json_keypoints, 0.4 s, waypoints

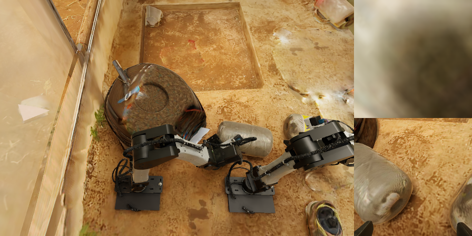R 166 -402 136, 61 51 -60, 46 -85 -26, 94. L 170 -124 42, 64 -30 -70, -70 -61 -37, 86. Camera -195 48 957, 48 3 -88, 2 -100 -2
{"right": {"points": [92.4, -463.9, 209.0, 139.4, -353.9, 151.2, 191.6, -450.8, 121.6]}, "left": {"points": [92.5, -87.2, 125.8, 133.0, -156.1, 21.8, 206.6, -91.3, 61.3]}}

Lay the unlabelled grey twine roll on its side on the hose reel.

{"right": {"points": [92.4, -463.9, 209.0, 139.6, -353.9, 151.3, 191.8, -450.9, 121.8]}, "left": {"points": [134.3, -94.1, 145.7, 162.1, -179.4, 52.4, 241.6, -134.8, 85.9]}}
